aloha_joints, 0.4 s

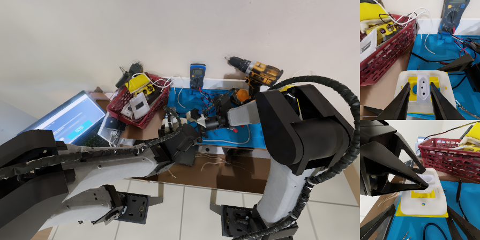R joints 16 122 57 -2 -68 -66, 312 20 27, -12 93 -34, 99 12 0, 92. L joints -47 90 31 11 -45 -37, 307 73 62, 84 14 -53, 14 -99 -4, 40. Camera 54 -8 561, 48 9 -87, 11 -99 -5
[-0.826, 1.576, 0.537, 0.184, -0.787, -0.642, 0.42, 0.277, 2.122, 0.988, -0.042, -1.194, -1.147, 0.99]

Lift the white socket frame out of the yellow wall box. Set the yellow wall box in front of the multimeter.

[-0.824, 1.578, 0.533, 0.213, -0.758, -0.636, 0.36, 0.279, 2.132, 0.974, 0.013, -1.157, -1.103, 0.93]
